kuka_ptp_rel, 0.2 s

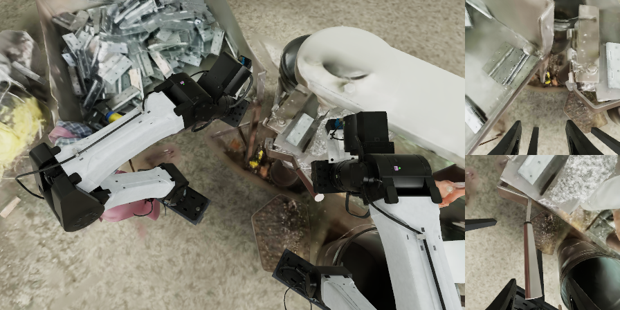R joints 32 70 69 -73 0 -3, 207 -101 193, 22 15 -96, 57 -82 1, 53. L joints -16 58 53 -51 -9 -13, 261 181 181, 56 0 -83, -1 -100 0, 48. Camera -46 -4 756, 30 19 -93, 53 -85 0

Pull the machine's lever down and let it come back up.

R: PTP_REL {A1 -3.20, A2 -1.21, A3 2.26, A4 -3.47, A5 -0.14, A6 -0.78}
R: GRIP(53.9)
L: GRIP(47.8)
